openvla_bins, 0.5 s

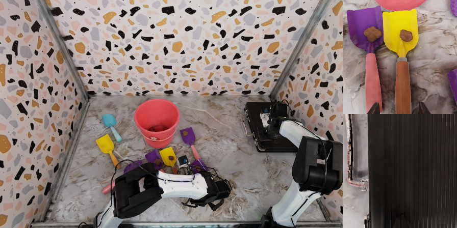R 466 106 963, 18 28 94, 98 -13 -15, 0. L 41 268 826, -33 -5 94, 92 -25 31, 36. Camera 876, 0 -65 -76

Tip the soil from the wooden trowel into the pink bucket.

128 128 129 129 128 128 0 135 131 126 130 127 132 97
